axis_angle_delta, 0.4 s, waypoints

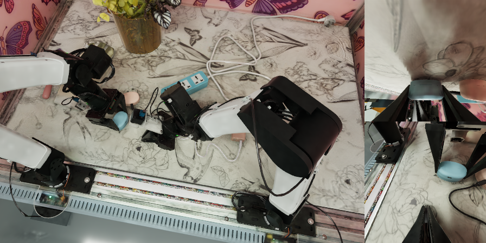R 148 84 16, -17 76 -63, 99 15 -8, 7. L 191 178 22, -8 -41 -91, 99 -17 -1, 57. Camera -102 -69 700, 43 7 -90, 17 -98 0

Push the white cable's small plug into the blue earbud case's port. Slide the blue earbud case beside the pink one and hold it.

right position: 3.2 2.3 1.9; rotation: 0.21 -0.23 -0.95 18.9; gripper: 0.0
left position: 0.2 0.0 0.0; rotation: -0.06 -0.99 -0.10 0.7; gripper: 1.7
